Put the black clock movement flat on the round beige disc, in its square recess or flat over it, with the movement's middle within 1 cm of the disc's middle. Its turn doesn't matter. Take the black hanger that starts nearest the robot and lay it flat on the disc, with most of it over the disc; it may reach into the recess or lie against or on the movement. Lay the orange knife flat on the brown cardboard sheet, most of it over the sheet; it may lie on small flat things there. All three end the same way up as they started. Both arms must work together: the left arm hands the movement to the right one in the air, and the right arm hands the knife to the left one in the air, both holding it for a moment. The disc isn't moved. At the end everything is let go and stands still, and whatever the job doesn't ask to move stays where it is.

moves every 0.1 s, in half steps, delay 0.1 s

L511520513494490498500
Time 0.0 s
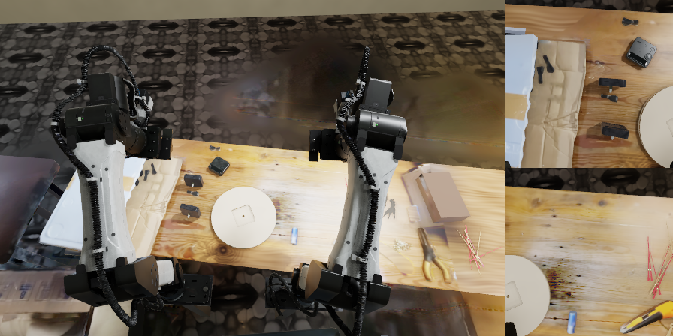C559 R549642348500588547600502497094 L440643350503588547600499496094

L518542526487480498500
L535580550477462494500
L543606570471446492500
L548620584468430489495
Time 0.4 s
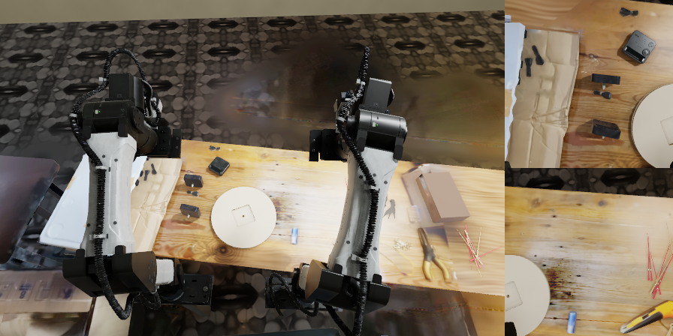C559 R549642348500588547600502497094 L446653354502594535600496505094

L549622589469422488495
L549622589472418485500
L552620589474416481500
L557614593478418476500
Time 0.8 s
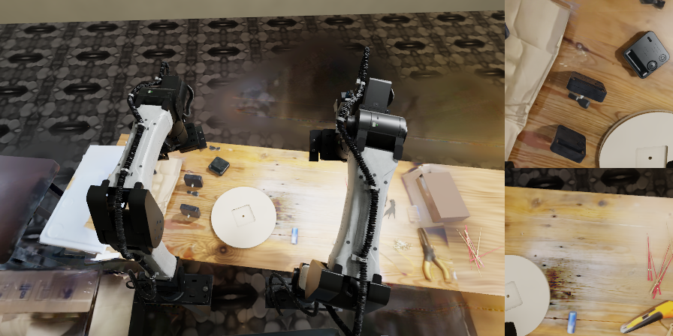C559 R549642348500588547600502497094 L454677367498599512592497539090

L566606597483420473500
L571602593486424468495
L575600588487428463495
L566580572489440467500
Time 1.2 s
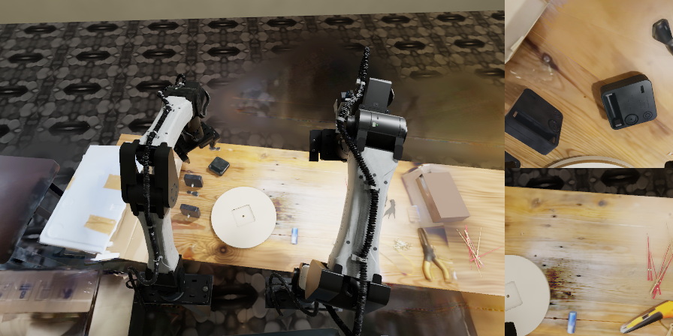C559 R549642348500588547600502497094 L461697380506600502571494570085

L557560558494452471500
L541526535497468480500
L529502521499480487500
L522492514500490490500
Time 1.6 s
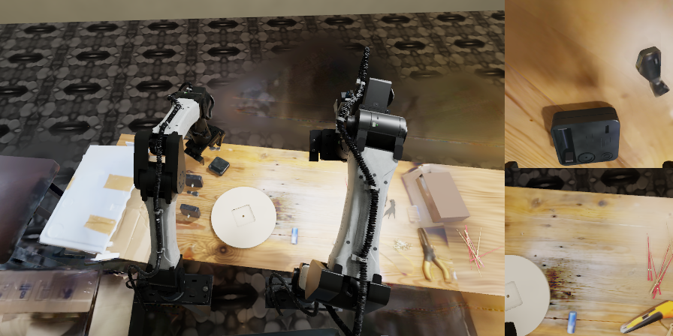C559 R549642348500588547600502497094 L466705386515599501556490582085

L519494508499494494500
L516498502498496496500
L514498501
L513500499
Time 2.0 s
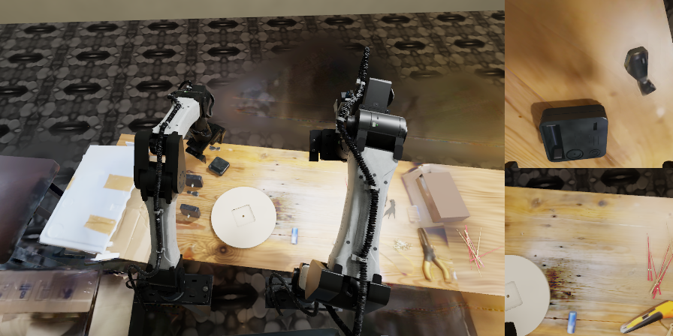C559 R549642348500588547600502497094 L467705388517599503554488583085

L508500499
L502502497
L499502494
L499502494
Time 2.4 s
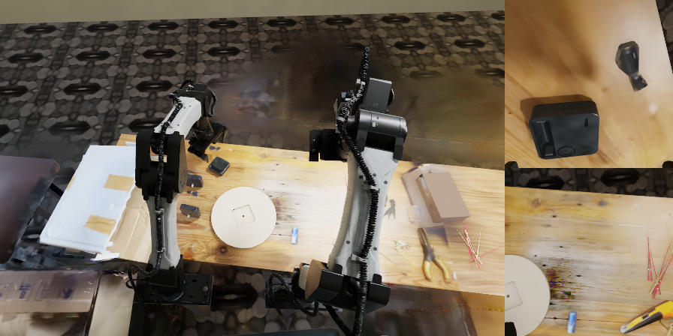C559 R549642348500588547600502497094 L469705388518598503554488583085

L497500493
L497500493
L497500493
L499500494
L498500496
hold
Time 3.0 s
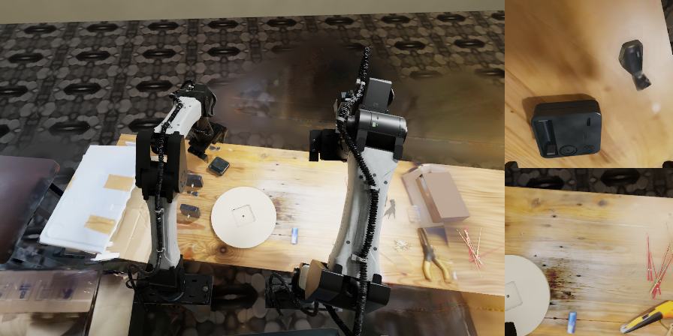C559 R549642348500588547600502497094 L469705388518598502554489584085

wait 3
L501520496494500501500
L501540491489500502500
L499558487484500501500
L500568483482500502500
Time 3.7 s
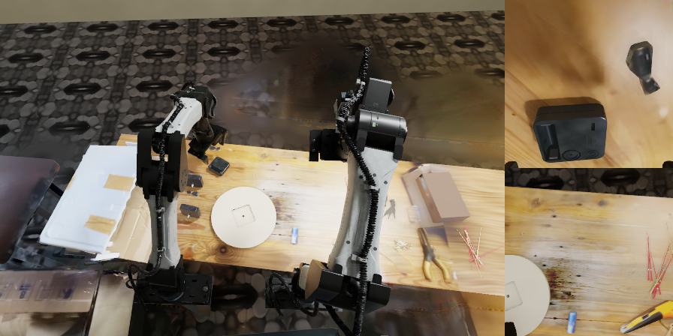C559 R549642348500588547600502497094 L468710386517598496554494584085

L501554486484500501500
L501542488487500501500
R491506506496508502500 L503532490490500500500
R483514510489516505500 L501528491492500501500
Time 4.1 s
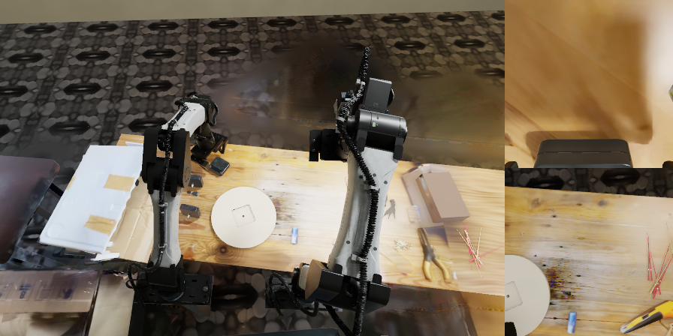C559 R549642348500588547600502496094 L468717385516598490554500584085

R470522518484528508500 L502518494
R466528520480538510500 L501510496
R462530522478550514500 L502504497
R460528521477558515500 L502504497
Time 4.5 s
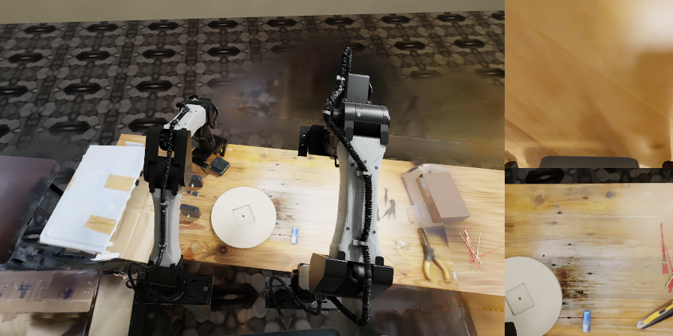C559 R542648352500592538599506485094 L468719384516598488554501584085

R455530522476564520500 L502504497
R453534520474568523500 L502504497
R452536519474570526495 L501504498
R449536520473570527495 L501504498
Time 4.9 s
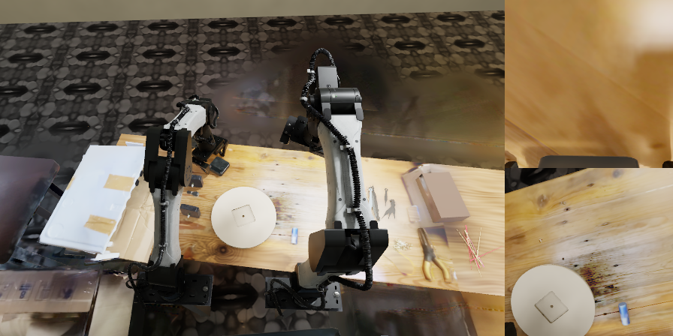C559 R534655358499596526590512458092 L468719384516598488554501584085

R444534519476568530500 L500504497498500499460
R437534519478566534500 L501504498498500499460
R433536518480564538500 L500504497498500499460
R429534523485564538500 L500502497498500499460
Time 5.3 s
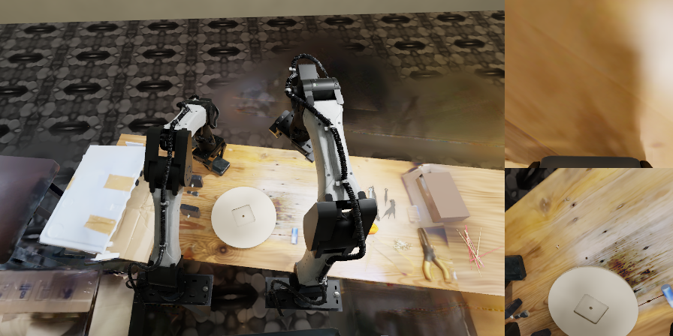C559 R526662363493598517568517428090 L469719384516598488554501584056

R427536529488562541500 L500502497498500499460
R425540535492562541500 L498502499500500500460
R424548537494560543495 L498482499503500500490
R424550541496558544495 L498462499508500499490
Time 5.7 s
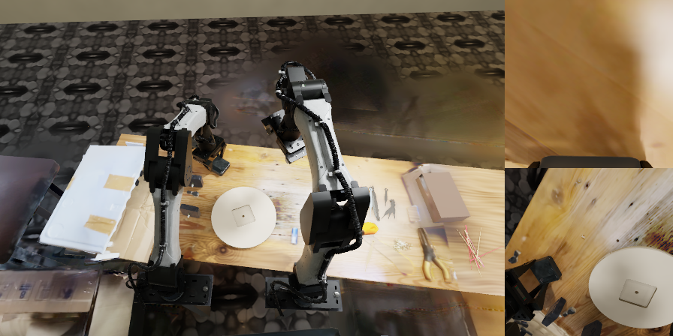C559 R518667366482597517544523413088 L469719384516598488554501584056

R424544544501556543500 L509424491518488496490
R427538546505552541500 L516388484526476494490
R432528543508548537500 L535362476534450490490
R438516542510542534500 L552352483543428489490
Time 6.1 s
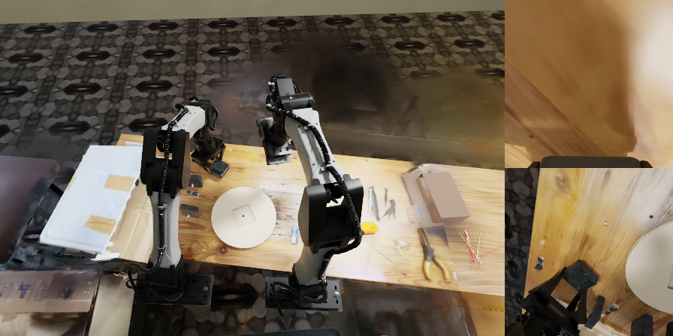C559 R509678372472593523514527405085 L470709378517598494542498591056

R447502536513536529500 L559368483542418486490
R453494530514530525500 L557392487538414488490
R466486520513520519500 L541418498533424489490
R476476512511512515500 L527432507530436492490
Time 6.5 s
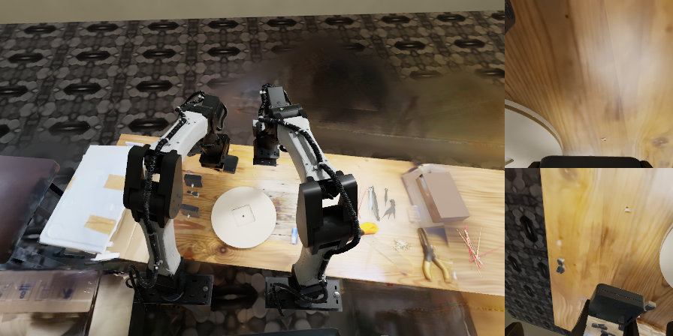C559 R504682375468590529499530405085 L480697371520598509513488598056

R485470507509506511500 L507448517527456497490
R487470501509502509500 L497456525524470498490
R490472497507500507500 L491462526523482499490
R489472495507500507500 L492464521522490501490
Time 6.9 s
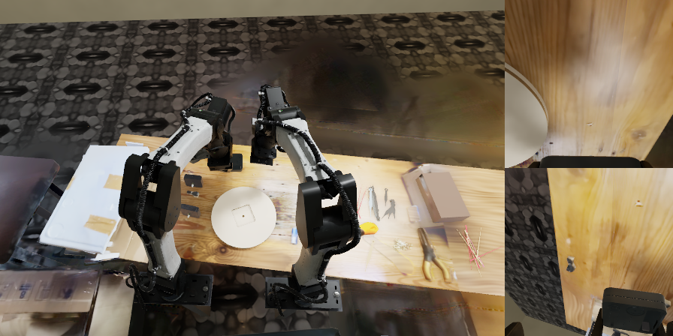C559 R503681377467589532496532405085 L481695370519597514496486599056

R489478495505500506500 L493464520522494501490
R492488494 L493464520522496501490
R494500498 L496466516518496498490
R498506499 L498474513514498498490
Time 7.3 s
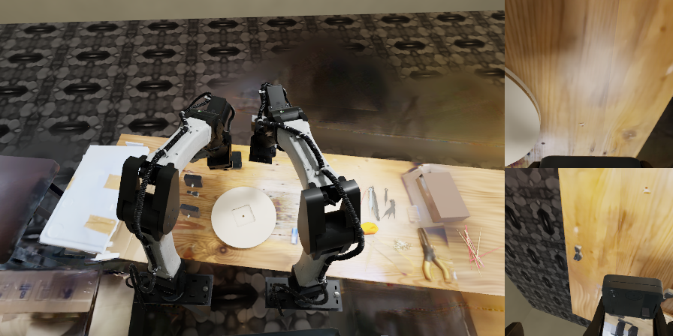C559 R502678376465587535494535407085 L481692372518596521494480598056

R500506500 L499488509507500500490
R500506500
R500506500 L498504499
R500504500 L498504499
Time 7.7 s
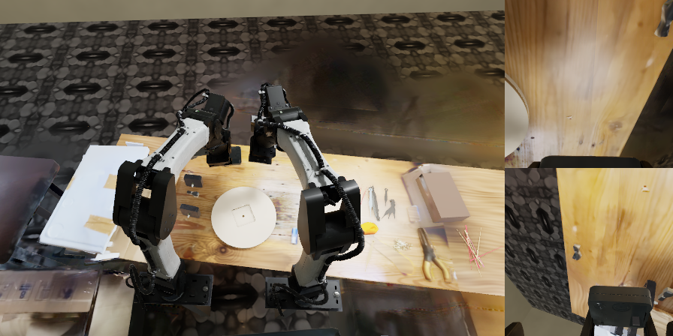C559 R502678376465587534494535406085 L480690373518595524493476597056

R500504500 L500504497
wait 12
R481522499494494498500
R462540498488490499500
R442558498484484498500
R436564500483484500500
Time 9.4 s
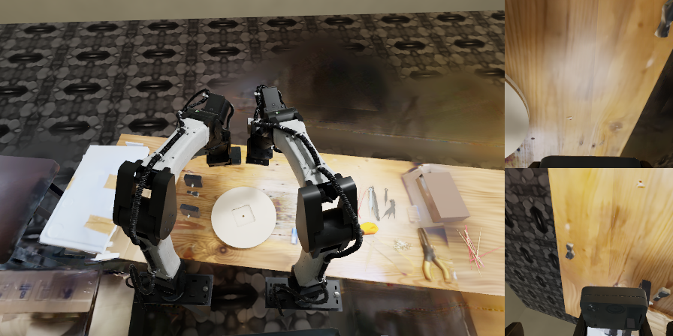C559 R497683375464589528499530405085 L480690373518595524493476597056

R443546503489486502500
R453524511495488504500
R471500513499494504500
R483488517504498505500
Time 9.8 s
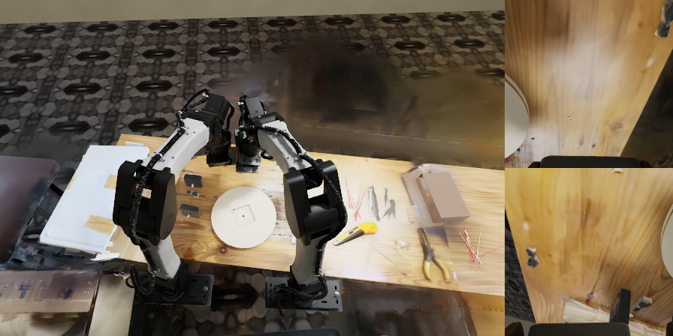C559 R490693373464591519506522403085 L480690373518595524493476597056

R489484515
R492484514
R492486511
R492486511
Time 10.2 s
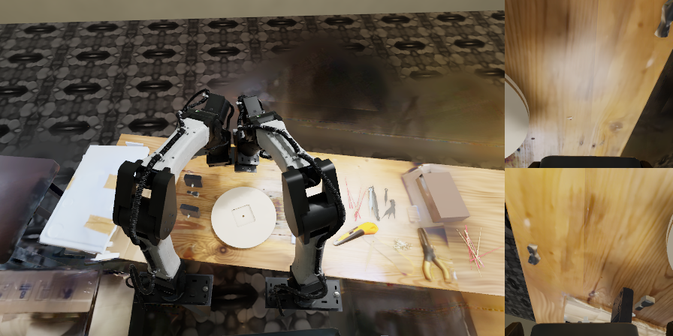C559 R490692374463591519506523403085 L480690373518595524493476597056

R493488510
R496494505
R499500502497500500460
R501504498498500499460
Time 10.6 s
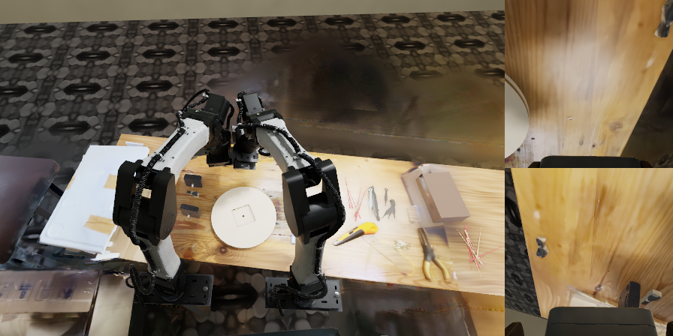C559 R489690375462590521506525403067 L480690373518595524493476597056

R501504498498500499460
R503502500498500499460
R503502500498500499460
R503502500498500499460
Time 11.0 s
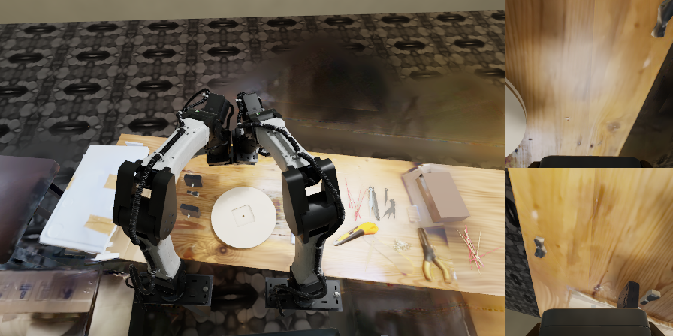C559 R489690375462590520506524403056 L480690374517595525493476597056

hold
hold
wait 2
L501502498500500500522
L501502498500500500522
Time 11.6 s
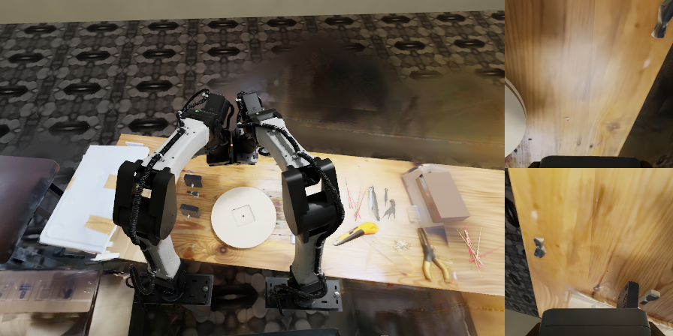C559 R489690375462590520506524403056 L480690374517595525493476597057

L501502498500500500520
hold
R502496497
R501494498
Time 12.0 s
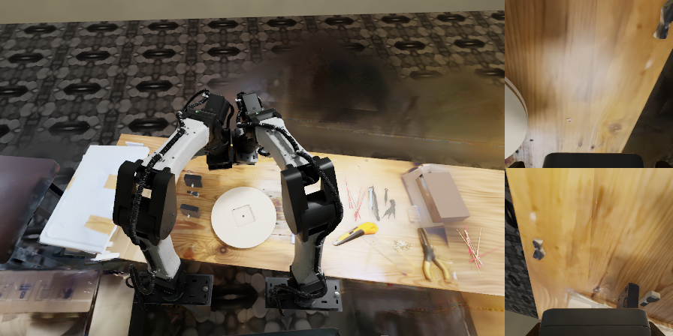C559 R489691375462591519506523403056 L480690373517595525493476597077

R501496498
R514496495503496500490 L480484500
R525498493501492498490 L457472498
R530502479500480497490 L433464486497524508500
R535504469500472497490 L412458478494546515500
R529510449496456495490 L424460472495572524500
R520514431495446494490 L443468469499590529500
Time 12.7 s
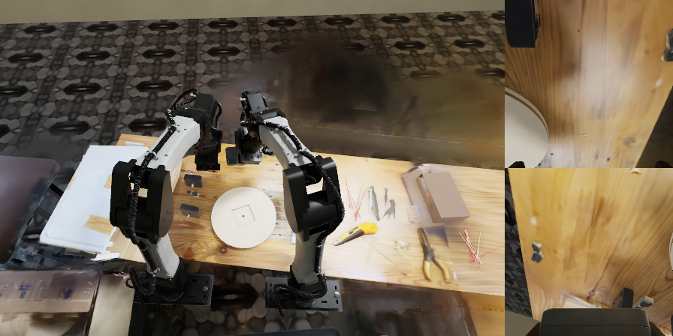C559 R492692374462591516515524404056 L469689371514598517509482598077

R512516418494436491490 L456486461500602534495
R511518409494430491490 L455494460504604540495
R509516408494426491490 L450496464511606543495
R509514405494424491490 L445498460516606543500
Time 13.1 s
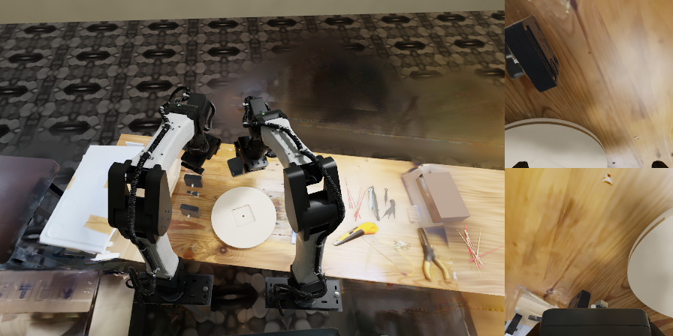C559 R494695366464593503543520412056 L465691365507599510557488581072

R507514404497424490490 L446494466524608542500
R505516400497422490490 L450492481532610538500
R506514403498424489490 L452490495541610535500
R510510411501428488490 L453490503548612529500
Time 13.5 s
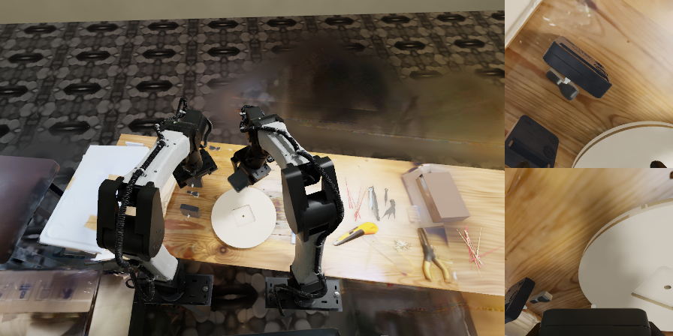C559 R493699354469594489573516434056 L458695353498599515594497533071

R512508422503438490490 L456494510551608525494
R517510428503444490490 L456496517555604520494
R518514441501456491490 L471508531547580514500
R517516448501464491490 L488520538540556509500
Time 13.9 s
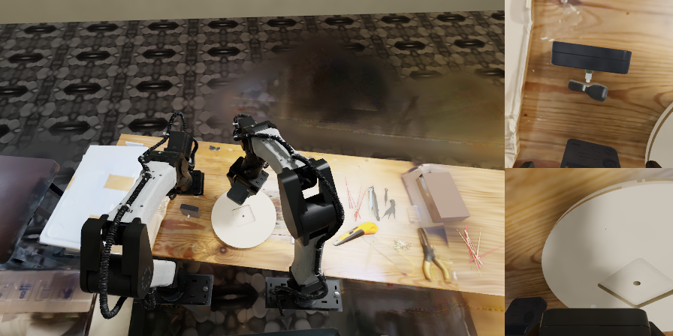C559 R493702348474595483586515451056 L451699347500596528600502492066

R515510462500474493490 L501506547532534503500
R514502471502482494490 L502488548528518498500
R510494480502486497490 L501472550527508497500
R511494481502490497490 L498472543522504496500
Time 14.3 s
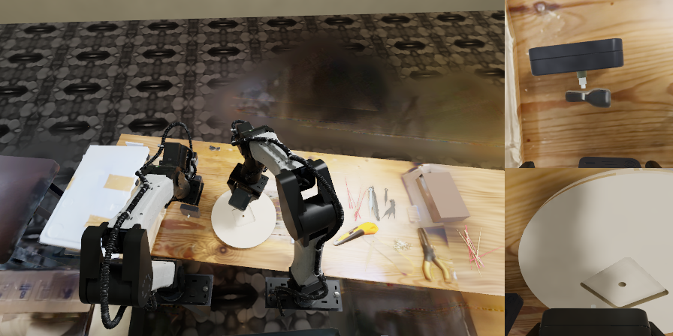C559 R494703345477595481590514458056 L452703349503594533597505477066

R510494480502490497490 L499474536520500497500
R510494480502492497490 L498476533518500496500
R508494481502494497490 L499478529517498497500
R507496487 L499480522512500497500
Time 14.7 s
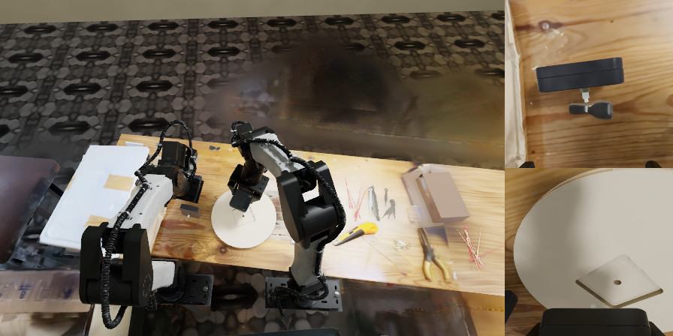C559 R494703344478596482591514460056 L452702352504593537597505477066

R505500494 L501484513508500499500
R504502495 L500490507
R502502494 L499494504
R502502494 L500496503
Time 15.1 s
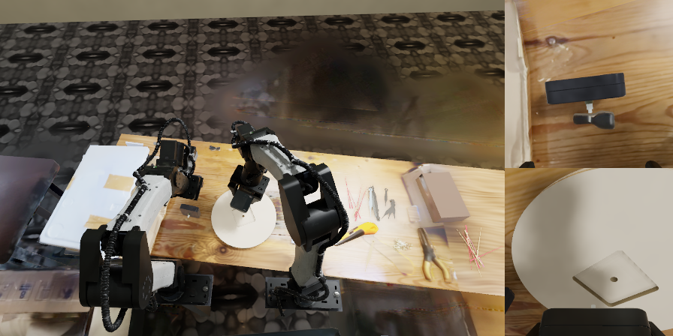C559 R495702343479596483591513462056 L452700353505591540597505477066

R501502496 L500496503
L500496503
L500496503
L500496503
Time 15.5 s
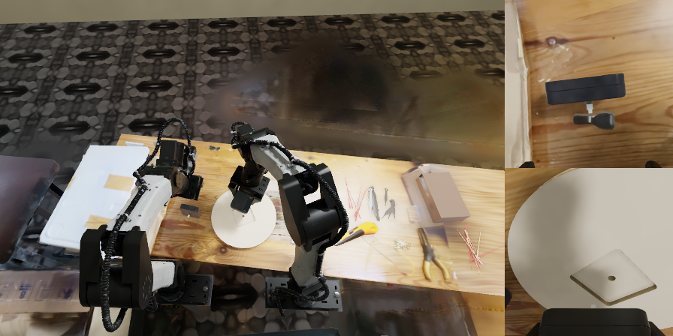C559 R495703343479596482591513461056 L452700353505591540597505477065

L500496503
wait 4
R497518493492498497490 L500526500490500500500
R496536485485496494490 L500550503480500500500
R498552479479496492490 L501580506467500501500
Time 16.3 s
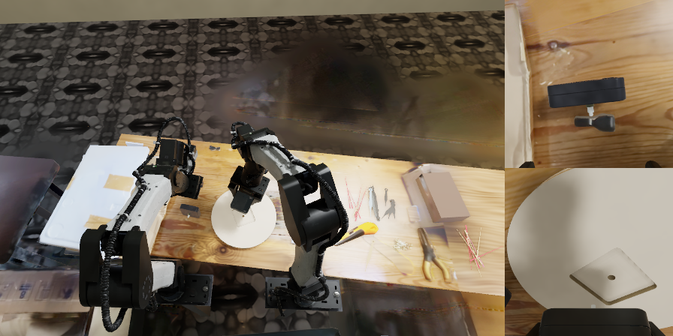C559 R494704342480596480592511462056 L452703354505593537597504477065

R500566476474496488490 L501600508459500502500
R504562481477498491490 L503584507464500501500
R504550484481500492490 L502564504474500501500
R506542485483500493490 L502546501482500502500
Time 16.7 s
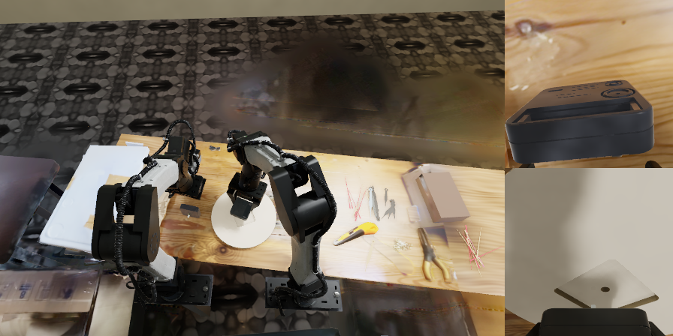C559 R495710340484594471593504463056 L452714356504598521597501477065

R505542486485500494490 L501544498483500500500
R504536488486500495490 L501536496486500502500
R503528490489500495490 L500528490489500502500
R503520492492500497490 L501520488492500501500
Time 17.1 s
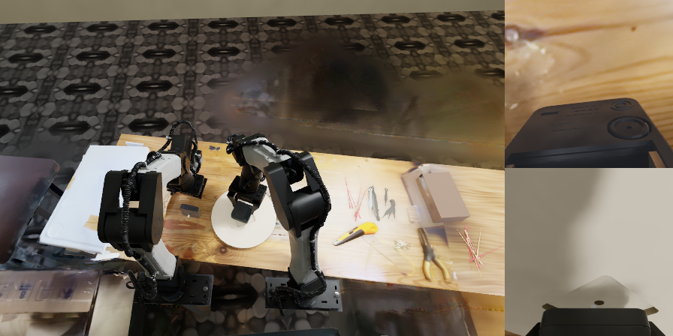C559 R495713339486594468593501463056 L452717357504598517597500477065

R502518494492500497490 L498518489492500501500
R502518494492500497490 L498518489492500501500
R502518494492500497490 L499518487492500501500
R504514495494500498490 L499516487493500500500
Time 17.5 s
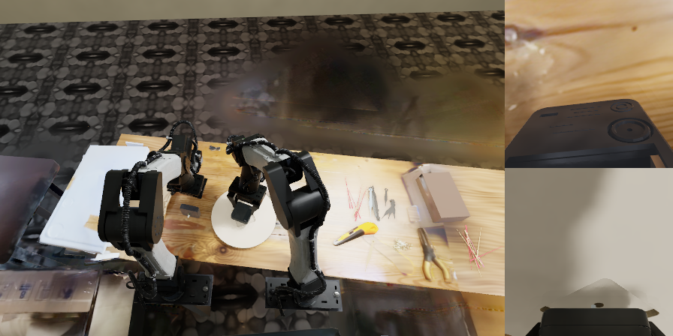C559 R495715338487593466593500463056 L452718357504599516597500477065

R501506498 L500512490
L500508493
L500506493
L500504493
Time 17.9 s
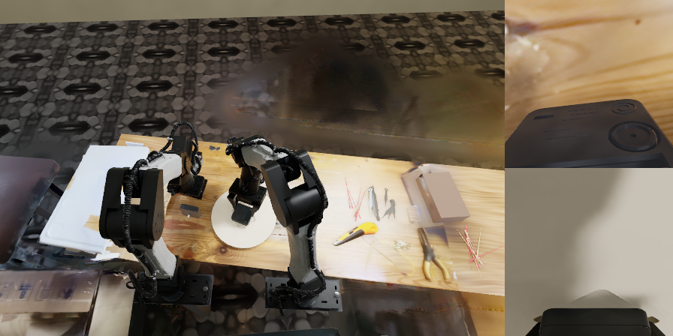C559 R495716338487593465593499463056 L452719356504599515597500477065

L499502494
L499502494
L500502493
L502502494
L502502494
L501502496
L499502494
L501502496
L501502496
L501502496
L501502496
R501504498 L501502496
R502510497497500498490 L501502496
R502510497 L501502496
R501508498 L501502496
R501506498498500499523 L501502496499500502460
R501506498498500499523 L501502496499500502460
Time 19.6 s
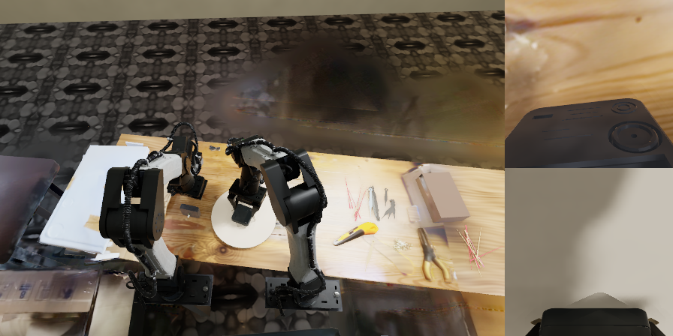C559 R495716337488592464593498463057 L452719356504599515597500477047

R501506498498500499521 L501502496498500499460
L501502496498500499461
L501502496498500499461
L501502496498500499461
